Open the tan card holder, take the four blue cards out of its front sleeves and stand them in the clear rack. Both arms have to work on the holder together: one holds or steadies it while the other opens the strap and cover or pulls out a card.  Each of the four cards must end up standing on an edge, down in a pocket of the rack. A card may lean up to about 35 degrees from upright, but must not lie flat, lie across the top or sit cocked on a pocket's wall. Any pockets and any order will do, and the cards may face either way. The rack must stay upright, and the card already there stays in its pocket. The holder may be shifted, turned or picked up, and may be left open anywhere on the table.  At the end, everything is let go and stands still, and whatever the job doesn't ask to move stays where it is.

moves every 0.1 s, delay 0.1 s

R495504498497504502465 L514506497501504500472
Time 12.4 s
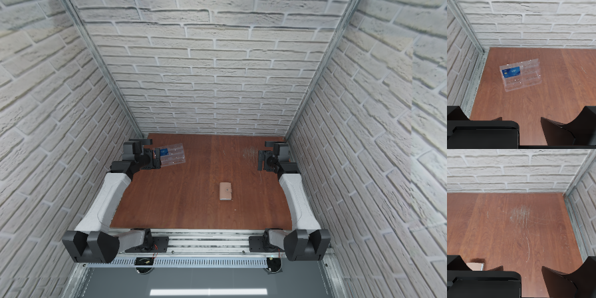C551 R561677364498570571600502501074 L412673364499569573600499501074

R489508496495508505465 L528512495501508500472
R485511494493512507477 L538518492501511499484
R484516492490515508500 L543526489499512500505
R486520490487517508506 L541530489498511500500
R487524489485517508500 L539529490499510500500
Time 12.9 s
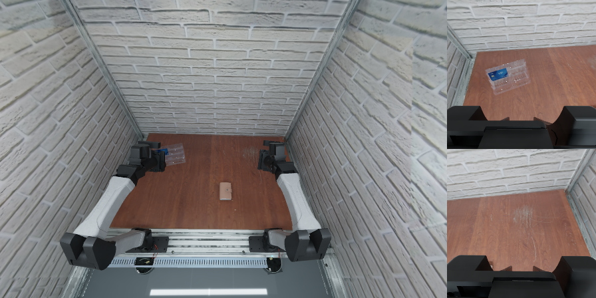C551 R555676364498571571599511492038 L426676362512566574599499486043

R488527487484518507500 L538528490500509500500
R487527485484518507500 L537526491501508500500
R487526485484518507500 L537525491501508500500
R488524486484518507500 L537525492501508500500
R488524486484518507500 L537527492501508500500
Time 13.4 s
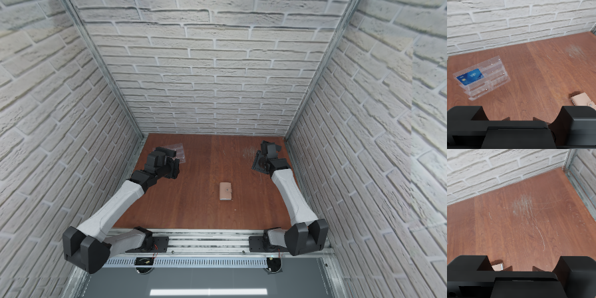C551 R548681362501579562594520473038 L443683358525565572595498468044

R488524486484517507500 L537528492500508500500
R487524484484517507500 L537531492499508501500
R487524484484517506500 L538533493499508501500
R487524484485517506500 L537536492499508502500
R486524485485517506500 L537536491499509502500
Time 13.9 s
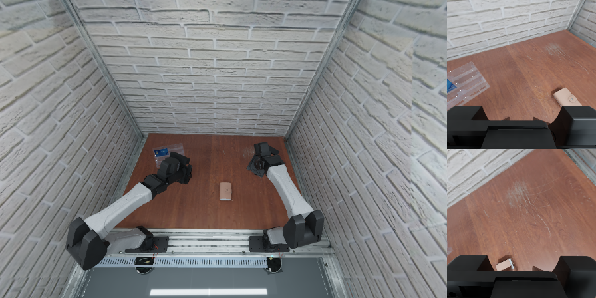C551 R542686360502585552585526454038 L460688355538561569588498453044

R487523485485517506500 L537535492499509502500
R487524485484517506500 L537534493499509502500
R486523485484517506500 L538535492499509502500
R485522485484517507500 L538535490499510502500
R484522484485516507500 L537536489500510502500
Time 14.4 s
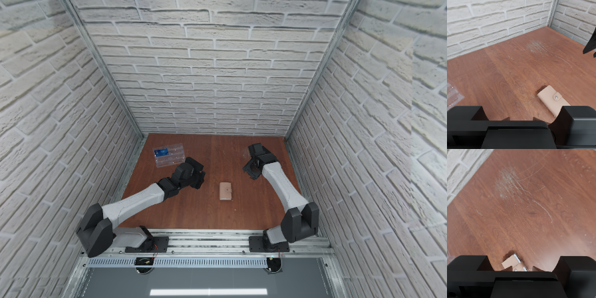C551 R536691358503591542572527436038 L477695353549560563580498440044

R483522484485516508500 L537536489500510502500
R482522483484515508500 L538536489500511502500
R482524483483515508500 L538535489500512503500
R480527481481517510500 L525527491500509503500
R477528479481519511500 L514517495500506502500
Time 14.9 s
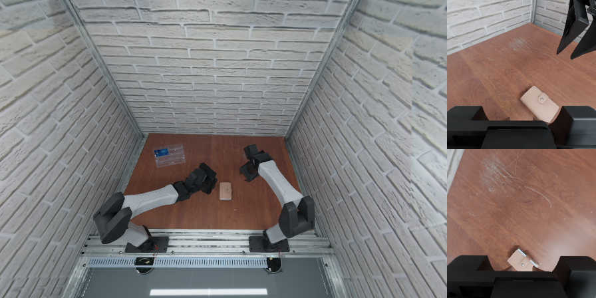C551 R530695357500595532556527422038 L491705349556561557571499430044

R475529478480521512500 L506508498
R474533475478522512500 L504507499
R475537473476523512500 L503509497
R475539473476523512500 L502510496499502502500
R476535476478522511500 L501511496498502502500
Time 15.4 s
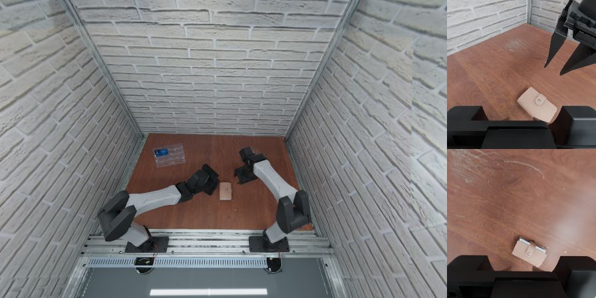C551 R521701353490598518531521407038 L492705350558559557571500429044

R478531480481519511500 L501510496
R481527484484517509500 L500507496
R487523487487512506500 L500504497
R489522487488510505500 L499502498
R490522487489508504500 L499502498
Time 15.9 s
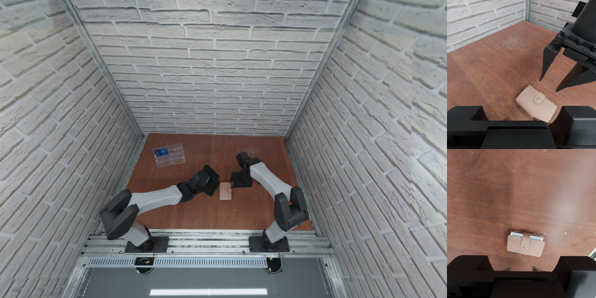C551 R514705351482598510511512401038 L493707349558560555569499428044

R491524486488508504500 L498502499
R491524485488507503500 L498502499
R492524485489507503500 L498502499
R492523485489507503500 L498502499
R494522486490506502500 L498502499
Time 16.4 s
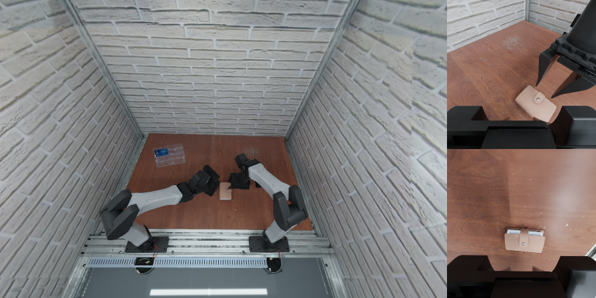C551 R511708350477597506502507400038 L493707349558560555569499428044

R496519487491504501500 L498502499
R498518488492502500500 L498502499
R500519487492501499500 L498502499
R501519487492500499500 L498502499
R501519487492500499500 L498502499
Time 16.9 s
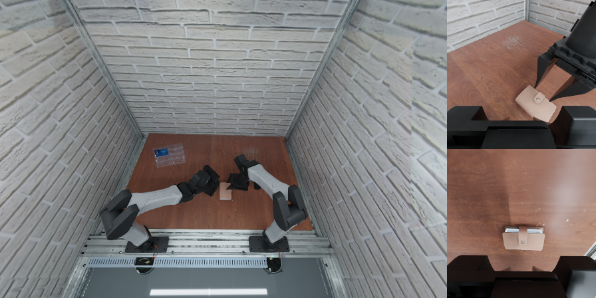C551 R510708349475597505499505400038 L493707349558560555569499428044

R501516488493500499500 L499502499
R500509492496500499500
R500502497
hold
hold
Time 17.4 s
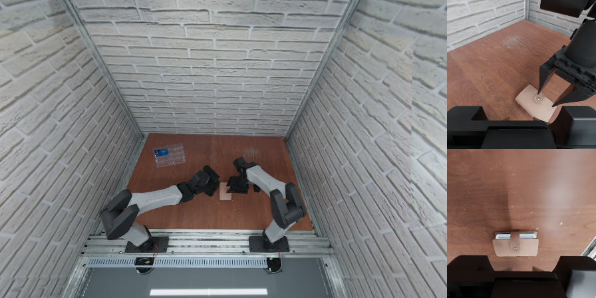C551 R510712346476597500499499400038 L493707349558560555569499428044

hold
R504508505500499500494
R506514509500498500494
R508519511
R507514510
R505511508502497501500
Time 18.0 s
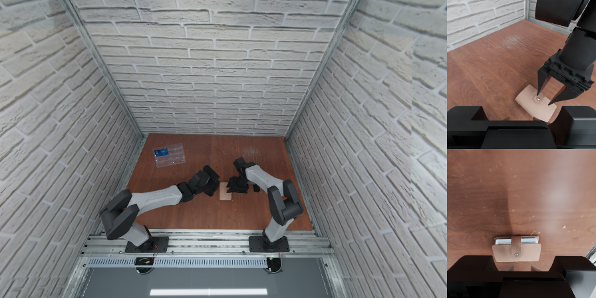C551 R512717348477597497499497400032 L493707349558560555569499428044

R503509507502496501500
R503511506502496501500
R503509505502497500500
R503508504502497500500
R502508504502498500500
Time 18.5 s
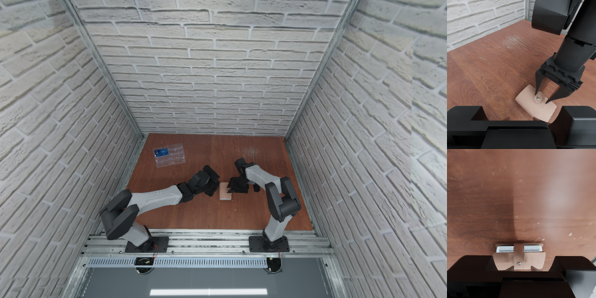C551 R512720349476597497501497400032 L493707349558560555569499428044

R502509503
R503509503
R503508503
R502505504
R502503503
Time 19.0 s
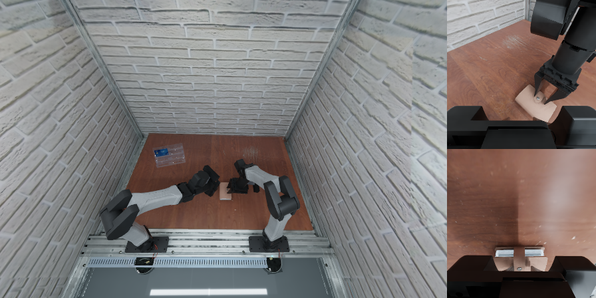C551 R512723349476597497501497400032 L493707349558560555569499428044

R503502503
R503502503
R503502502
R503502502
R503502502
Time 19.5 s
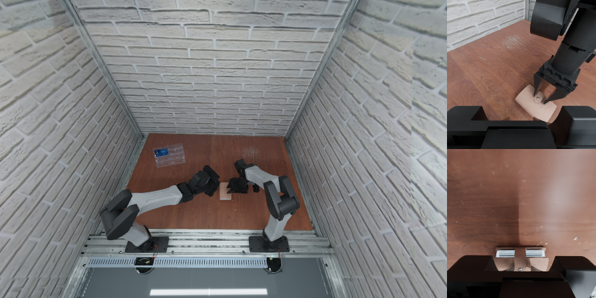C551 R512723349476597498502498400032 L493707349558560555569499428044

R502501501
hold
hold
hold
R500500500500500500492
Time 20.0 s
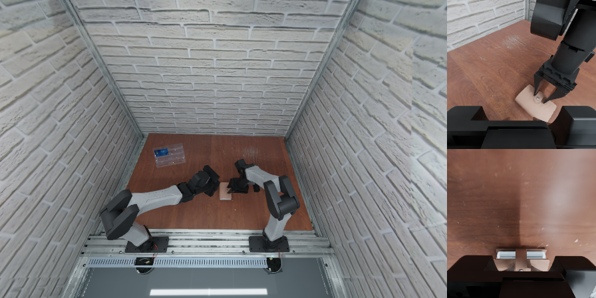C551 R512723350476597498503499400032 L493707349558560555569499428044

R500500500500500500492
R500500500500500500483
R500500500500500500486
R501500500500500500487
R501500500500500500488
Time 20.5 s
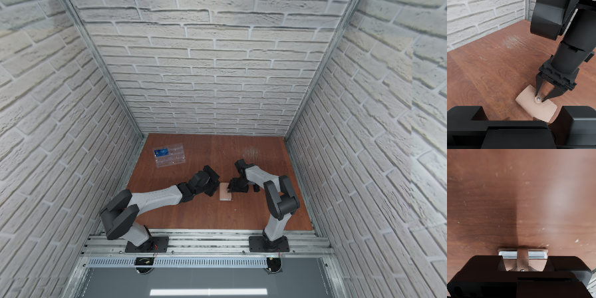C551 R512723350476597498503499400019 L493707349558560555569499428044

R501500500500500500492
R500500500500500500492
R500500500500500500492
hold
hold
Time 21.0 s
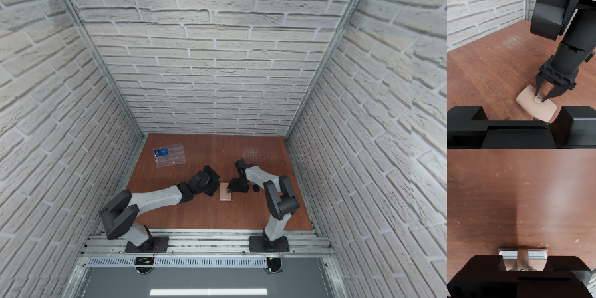C551 R512723350476597498503499400019 L493707349558560555569499428044

hold
R499500504500493500490
R498500509500486500490
R497499514500480500490
R497499517501477499490
R496498518502476499490
R496498519503475499490
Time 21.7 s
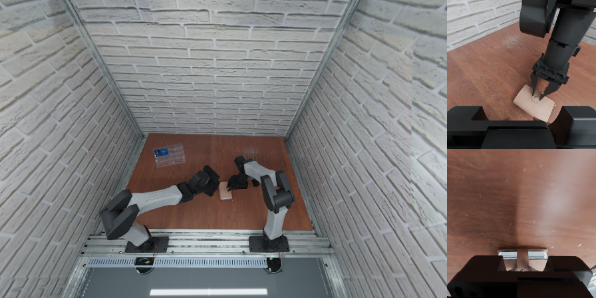C551 R511723353475596490523496403018 L493707349558560555569499428044

R496497519503475499490 L510505510
R497497519503475499490 L520510520
R499497515503482499490 L521507520
R500497514503482499490 L525500525503499497500
R500497515503481499490 L527492527506499494500
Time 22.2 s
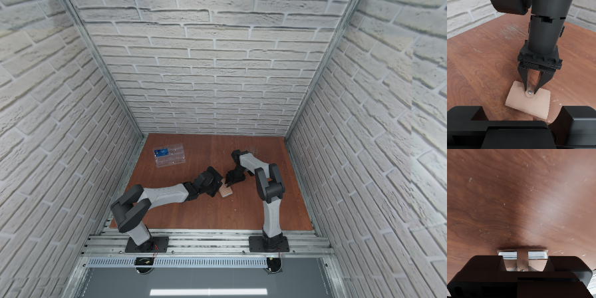C551 R509723357477596485546497411018 L494716350554566552569500428044

R500496514503484499490 L526488526506499493500
R499496515503483499490 L523493524506500493500
R499496514503483498490 L520494521506500493500
R499496514503484498490 L520492521507500492500
R500496509502489498490 L518491520507499492500
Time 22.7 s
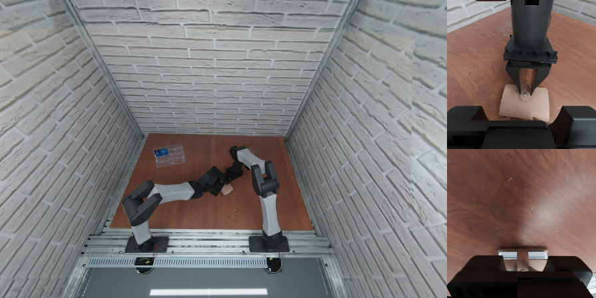C551 R508723362479596481564499423018 L498722354553568551569500428044

R501497504502493498490 L516489519507499492500
R501497502501496498490 L515487518507499492500
R500497503502497498490 L513489516506500493500
R500497503502498498490 L512491515506500493500
R499497503502498498490 L512494515506499493500
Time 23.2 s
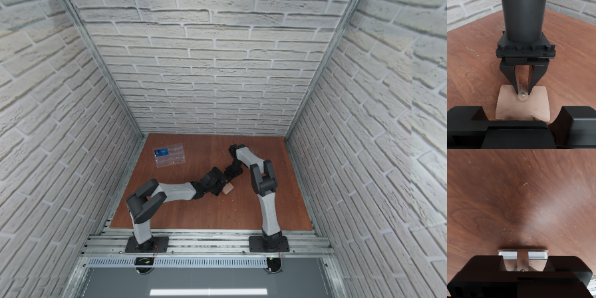C551 R509723363480596481568499426018 L500723355554566552569500428044

R500497503 L510497514506499494500
R499498502 L508500512505499495500
R498498500 L506501510504499496500
R497498499 L504501509503500497500
R496498499 L504502508502500497500
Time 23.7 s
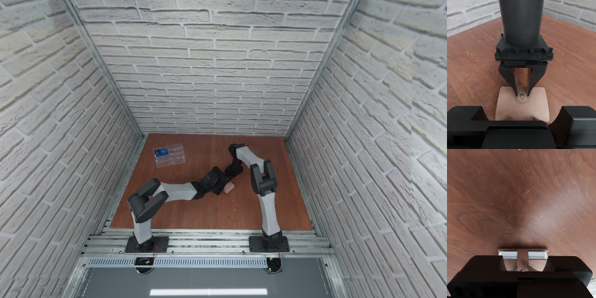C551 R510723364484597483569499427018 L502723357556563554569500428044

R496498498 L503502507502500497500
R496499498 L503502508503499498500
R497499499 L503501508503499498500
R497499498 L503501507502499498500
R497499498 L503501507502500498500
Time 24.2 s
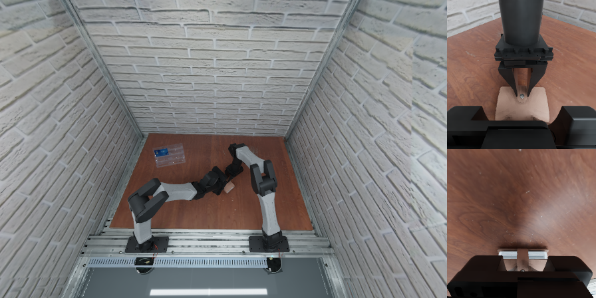C551 R510723364484597483569499427018 L502723357557562554569500428044

R497499498 L503502507
R497499498 L503501506
R497499499 L503501505
R497499498 L503501506
R497499498 L503501505
R497499499 L503501505
R497499499 L503502505
R497499499 L503501506
R497499499 L503501506
R497499499 L503501505
R497499499 L503501505
R497499499 L505499506503500498500
R498499499 L506496506503500497500
R498499499 L508496508503500497500
R498499499 L509497510503500497500
R498499499 L509500511503500497500
R498499499 L510502511502500498500
R498499499 L510502511503500498500
R498499499 L510502511503500498500
R498499499 L510502511502500498500
R498499499 L509502511502500498500
R499496500 L510502511503500498500
R500493501 L510502511503500498500
R500493501 L510502511503500498500
R500490501 L509502511502499498500
R500500500500500500490 L500500500500500500500
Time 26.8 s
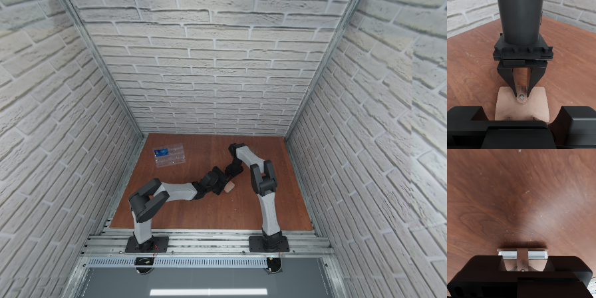C551 R510722364484597483568499427018 L502723357557562554569500428044

L500500500
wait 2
L499496501501499500500
L499492502501499499500
L500490502502500498500
L502488503502500498500
L503487505502500497500
L505486508502499497500
L507486510503499497500
L507485509503499497500
L507486509503499497500
L507486509503499497500
L507486509503500497500
L507486509503500497500
L507485509503500497500
L507486509503499497500
L507486509503499497500
L507485509503499497500
L507485509503500497500
L507486509503500497500
L507485509503499497500
L507485509503499497500
L505490507502500498500
L502494504501500499500
L501499503500500500500
L499504502
L499504502499499501500
L499504502
L499504502
R501496500 L499504502
R502493500 L499504502
R503491502 L499504502
R504489503 L499504502
R505486504 L499504502
R506484505 L500504502
R506483505 L499504502
R506485506 L499503502
R508489507 L500503502
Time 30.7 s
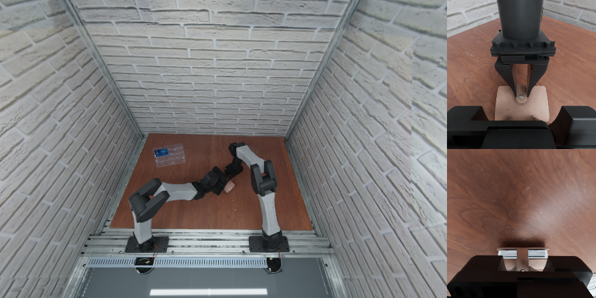C551 R509720364482596481568499427018 L502724357557562554569500428044

R509492508502500498490 L500502502
R510493509503500497490 L500501503
R510494509503500497490 L500501503
R510496510504500496490 L501501503
R510499509504499496490 L501500503
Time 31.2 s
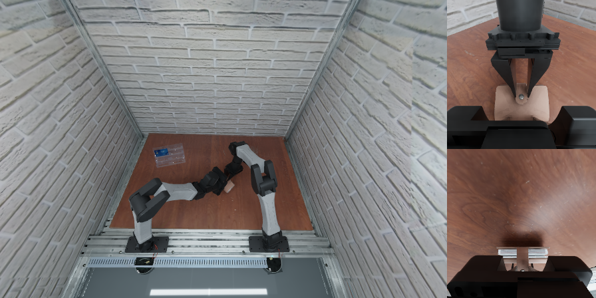C551 R508718363480596480568499427018 L502724357557563554569500428044

R509501508504499496490 L501500502
R509503508504499496490 L500500502
R508504507504500497490 L501500502
R506503506503500498490
R505503504
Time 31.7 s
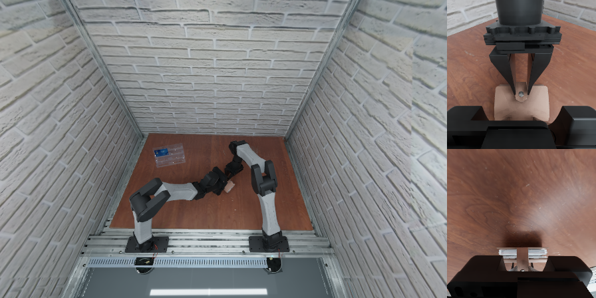C551 R510717364482596481568499427018 L503724357557562554569500428044

R503502502
hold
hold
L498501499
L498501499
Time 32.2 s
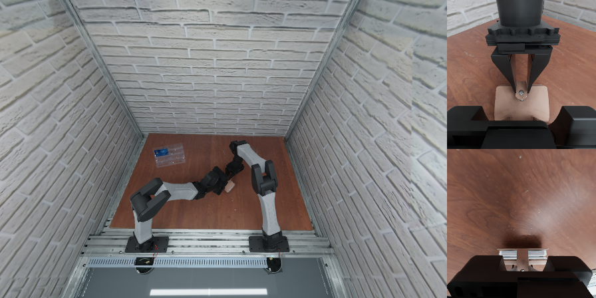C551 R511718365483597482568499427018 L503724357557562554569500428044

hold
R502501501 L499501499
R504503503 L499501499
R505504505
R506504505
R503504503 L500495500
R500503502 L502491502502500497500
R499502501 L502491502502500497500
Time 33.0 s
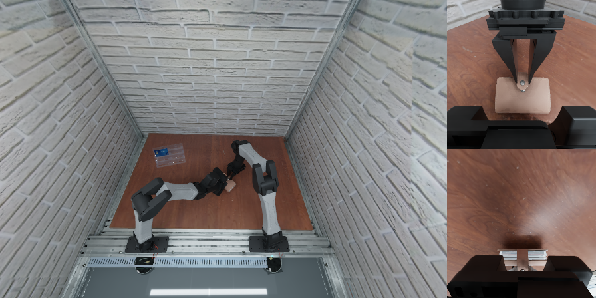C551 R513718367483597483567499426018 L502727357555565552569500428044

R498502500 L503491502502500497500
R498502501 L503491502502500497500
R498502500 L503491502502501498500
R498501500 L502491502502500498500
L503491502502501498500
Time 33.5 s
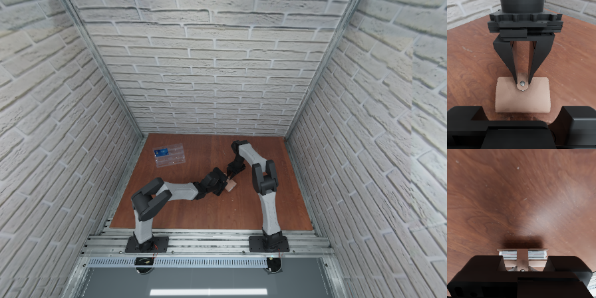C551 R513719367483597482568499427018 L502727357555565552569500428044

R499498501 L503492502502501498500
R499498500 L502493501
R499498499 L502496501
R499499498
R499499498
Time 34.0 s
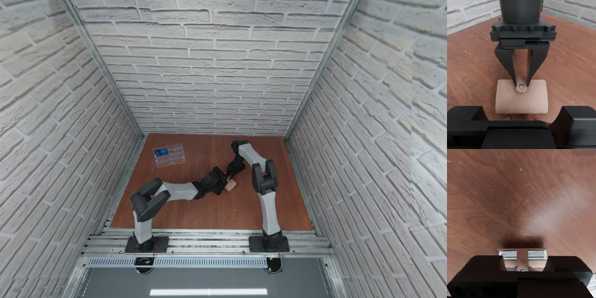C551 R513719367483597483568499427018 L503724357556563553569499428044

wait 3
L499502499
L499502499
L499502500
L499502500
L499502499
R503486499500500500514 L499502499
R506472499500500500509 L499502499
R510473495506500503507
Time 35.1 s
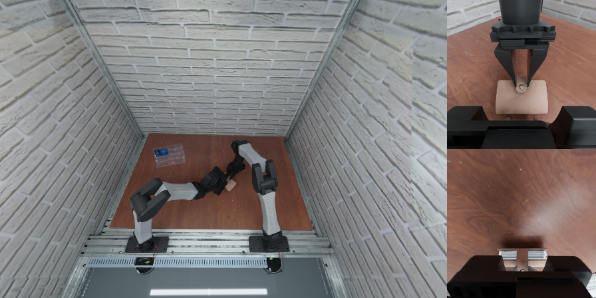C551 R513717367483597483568499427031 L502724357556563553569500427044

R514480490511500506495
R519488479517501510500 L501489502
R518491480522501513500 L502478505
R513493487528500515500 L503471506
R508494494531499517500 L504465507500499499500
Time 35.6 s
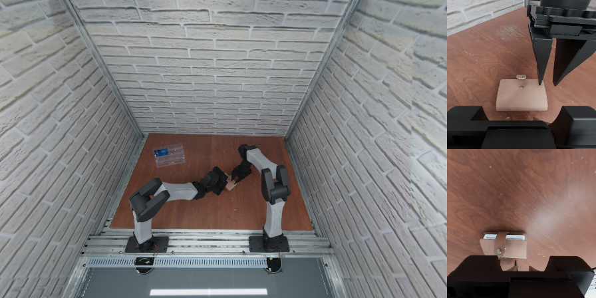C551 R521714355476597494566511426025 L502723357556563553569500427044

R503496500532499517500 L503467506495494494500
R501497503532500517500 L500475503489489491500
R498498506531501517500 L497482500484485489500
R498498507531501517500 L495485499481483487500
R497498508531502517500 L496484497480482485500
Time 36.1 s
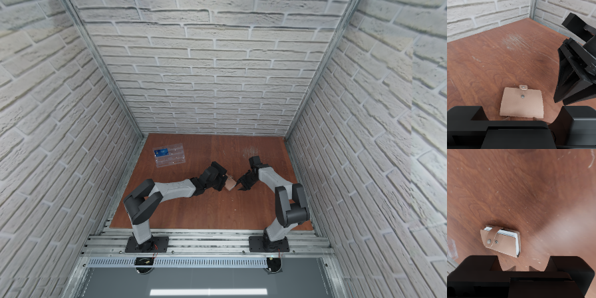C551 R524716350462590520560540431025 L503715359557561555574490434044

R497497508531502517500 L496481496480481484500
R497496508531502517500 L495481495480481483500
R496495509530503518500 L494483493479481483500
R496495511530503518500 L491488490478481484500
R495494511530503517500 L488493487477481485500
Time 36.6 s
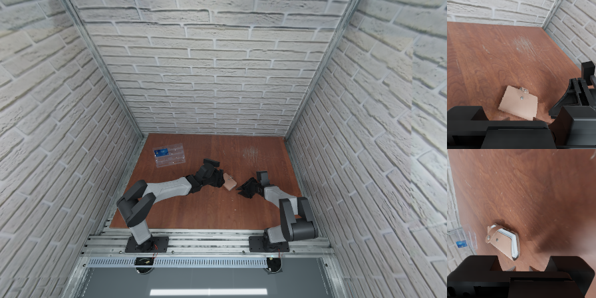C551 R525722348449572547546569444025 L502707358558559556581461457044

R494493513525502513500 L484499483477481486500
R494495513518500509500 L483500482476481486500
R494498514513500506500 L482500482476481486500
R494503510509500504500 L482498483477481485500
R495504503505500503500 L481498482478481485500
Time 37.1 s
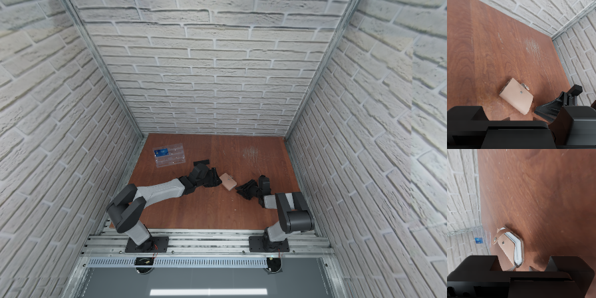C551 R524724353444557560538582458025 L497704354557560555578440485044

R497502498503500503500 L481499480477481485500
R498498497503500502500 L481499479477481484500
R498499495 L480499479478481484500
R498501493 L479500478478482485500
R498502492 L481500481480483486500
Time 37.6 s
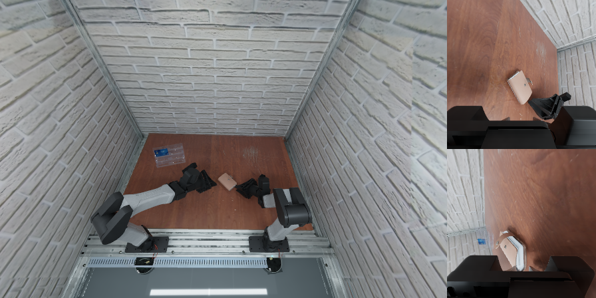C551 R524724354444554563537584460025 L489703346557561555565426514044

R498502493 L484501484483486489500
R498500496 L486503486485488491500
R498499499 L488504488486490493500
L489505489487491495500
L490505490488492496500
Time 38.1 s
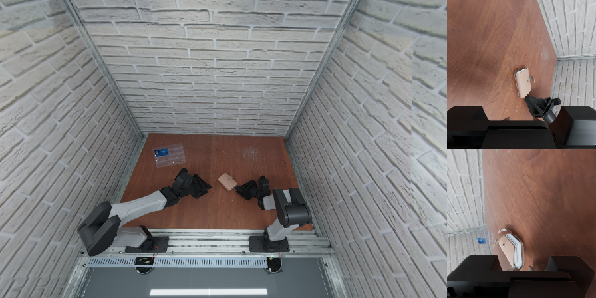C551 R524724353444554562536584460025 L485701341558560555553421531044

L489506490489493496500
L489508490489493497500
L489509490489494497500
L492507493491495499500
L493507495492496500500
